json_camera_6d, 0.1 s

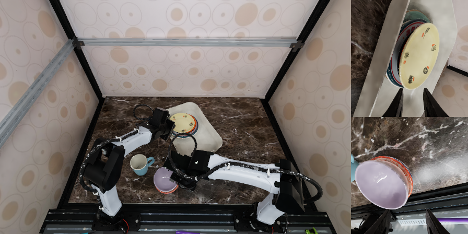R 19 277 738, -22 53 82, 87 49 -8, 50. L -16 58 936, 42 0 91, 40 -90 -19, 27. Camera 874, 0 -63 -77
{"right": {"position": [0.019, 0.277, 0.738], "rotation": [0.440, -0.693, 0.571, 0.870, 0.486, -0.080], "gripper": 0.050}, "left": {"position": [-0.016, 0.058, 0.936], "rotation": [-0.813, -0.443, 0.377, 0.402, -0.897, -0.185], "gripper": 0.027}}

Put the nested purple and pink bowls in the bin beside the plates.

{"right": {"position": [0.019, 0.277, 0.738], "rotation": [0.440, -0.693, 0.571, 0.870, 0.486, -0.080], "gripper": 0.050}, "left": {"position": [-0.039, 0.063, 0.900], "rotation": [-0.818, -0.442, 0.369, 0.440, -0.893, -0.094], "gripper": 0.044}}
